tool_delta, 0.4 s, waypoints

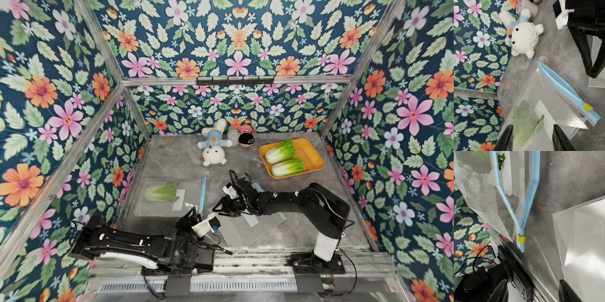R -51 811 320, -83 55 -6, 55 83 -1, 43. L -131 701 268, 7 37 93, 41 83 -37, 35. Camera 890, -1 77 64, 100 1 0

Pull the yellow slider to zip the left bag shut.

R498484519505505501499 L492481496507499502500
